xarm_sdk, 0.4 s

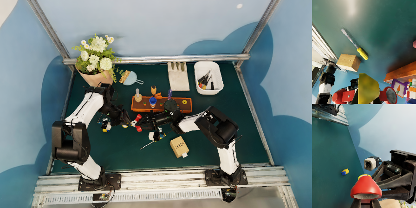R 244 115 138, -21 97 -9, 33 16 93, 13. L 258 163 136, -20 -61 -77, 96 4 -29, 12. Camera -88 44 935, 49 -2 -87, -3 -100 1
right.set_servo_cartesian([244.1, 115.0, 138.1, 95.7, -20.7, -169.6])
right.set_gripper_position(123)
left.set_servo_cartesian([258.4, 162.8, 136.0, -159.3, 34.9, 104.9])
left.set_gripper_position(107)

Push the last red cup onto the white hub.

right.set_servo_cartesian([242.5, 113.4, 138.8, 95.8, -20.3, -170.9])
right.set_gripper_position(0)
left.set_servo_cartesian([257.0, 160.7, 136.9, -158.6, 35.6, 105.0])
left.set_gripper_position(0)
